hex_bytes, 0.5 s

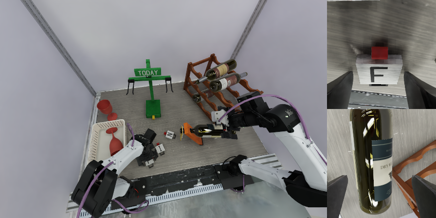R 278 561 263, -51 82 24, 2 -26 96, 87. L -94 809 145, -1 100 1, 90 1 43, 67. Camera 824, 0 84 54, 100 1 0

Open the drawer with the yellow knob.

8008008008008008000088D28715E37AA8F78517CF
